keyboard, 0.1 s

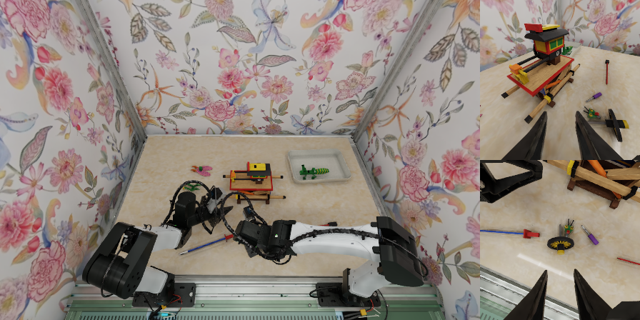R 52 783 294, -20 88 42, 91 0 41, 35. L -45 772 423, 79 31 53, 56 0 -83, 40. Camera 876, 0 77 64, 100 -1 0

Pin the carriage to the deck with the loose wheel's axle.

R> a1 f7 w4 x1
